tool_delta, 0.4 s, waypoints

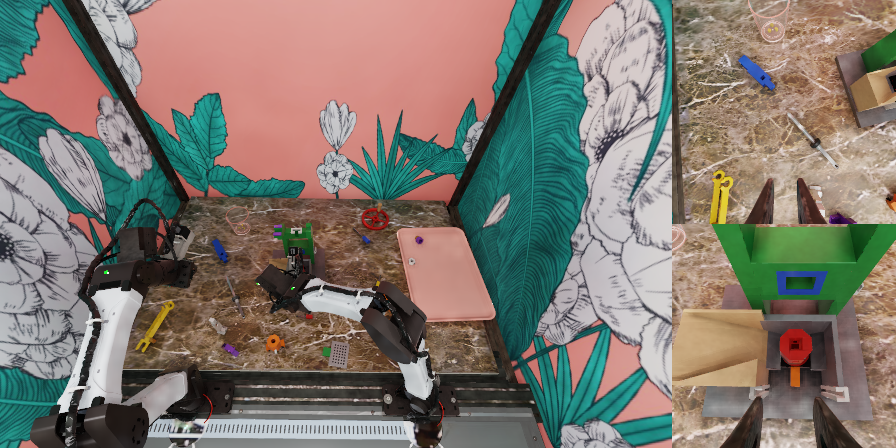R -112 815 440, -6 71 71, 100 2 6, 35. L -381 688 395, 10 82 56, 98 1 -18, 18. Camera 910, 1 78 63, 100 -2 0

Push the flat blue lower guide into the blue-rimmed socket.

R498507475497501499499 L500500500500500500499
